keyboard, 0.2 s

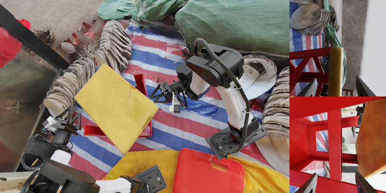R -121 685 294, -94 8 -34, -9 -100 2, 60. L -458 566 214, 21 12 97, 4 -99 11, 61. Camera 883, -22 89 40, 97 24 0

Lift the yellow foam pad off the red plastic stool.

R> a4 f1 s4 i1 x1 L> d1 w3 x1
